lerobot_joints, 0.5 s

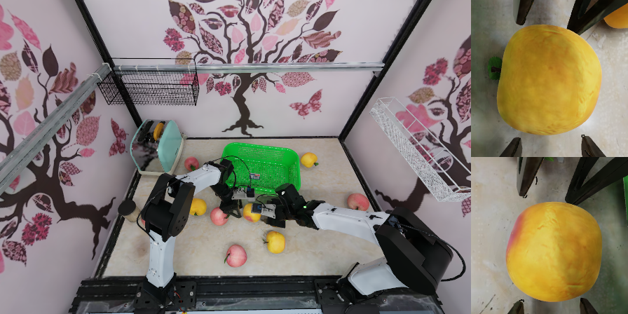R joints 37 90 41 -7 -15 -46, 262 -55 43, 28 52 -80, 96 -13 26, 47. L joints -27 119 81 -55 37 70, 281 49 41, -30 -51 -80, -95 15 26, 46. Camera -61 67 795, 65 -1 -76, -2 -100 0
{"right_j1.pos": 36.8, "right_j2.pos": 90.2, "right_j3.pos": 40.5, "right_j4.pos": -6.7, "right_j5.pos": -14.6, "right_j6.pos": -45.5, "right_grip.pos": 50, "left_j1.pos": -26.9, "left_j2.pos": 119.5, "left_j3.pos": 81.5, "left_j4.pos": -55.4, "left_j5.pos": 36.9, "left_j6.pos": 69.5, "left_grip.pos": 49}

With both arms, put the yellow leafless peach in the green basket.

{"right_j1.pos": 37.6, "right_j2.pos": 93.7, "right_j3.pos": 40.4, "right_j4.pos": -1.9, "right_j5.pos": -14.0, "right_j6.pos": -44.8, "right_grip.pos": 49, "left_j1.pos": -28.8, "left_j2.pos": 120.3, "left_j3.pos": 79.4, "left_j4.pos": -50.0, "left_j5.pos": 36.9, "left_j6.pos": 65.8, "left_grip.pos": 49}
